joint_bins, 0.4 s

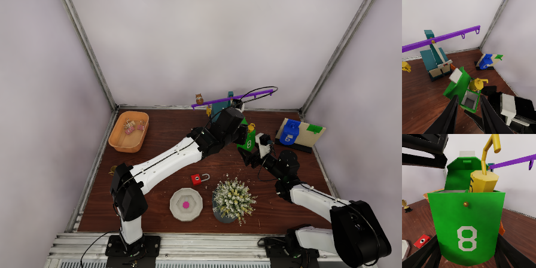R joints 16 73 24 42 -23 -1, 346 -140 197, 78 61 -12, 61 -79 -2, 70. L joints -52 103 101 -28 -12 -23, 351 -97 303, 68 -54 -49, -49 -84 25, 37. Camera -147 63 894, 62 -1 -79, 0 -100 2

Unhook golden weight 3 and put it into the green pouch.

130 128 128 130 131 128 163 137 90 77 168 118 126 112
